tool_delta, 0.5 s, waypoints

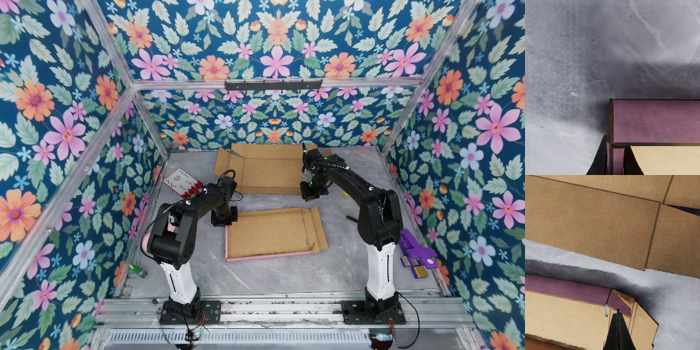R 175 830 511, -18 98 4, 97 17 19, 0. L -163 891 424, 1 100 1, 100 -1 9, 11. Camera 910, -1 79 61, 100 2 0

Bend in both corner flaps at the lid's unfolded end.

R477508542501494504500 L498499512501500501489
